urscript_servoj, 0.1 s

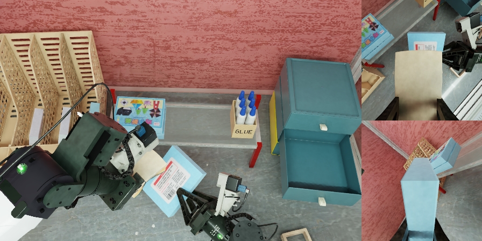R joints 40 91 21 72 -5 51, 303 -33 178, 71 71 2, 47 -45 -76, 26. L joints -40 87 105 -73 1 5, 275 73 315, 42 -38 -83, -71 -71 -4, 47. Camera -22 -14 925, 58 -1 -82, 2 -100 2
servoj([0.7000, 1.5877, 0.3651, 1.2488, -0.0794, 0.8829]) # right
rq_move(186) # right
servoj([-0.6999, 1.5125, 1.8267, -1.2763, 0.0104, 0.0930]) # left
rq_move(127) # left

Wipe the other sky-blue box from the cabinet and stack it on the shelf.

servoj([0.6933, 1.6080, 0.3743, 1.2585, -0.1102, 1.5536]) # right
rq_move(255) # right
servoj([-0.6847, 1.5240, 1.8055, -1.2703, 0.0272, 0.1017]) # left
rq_move(239) # left
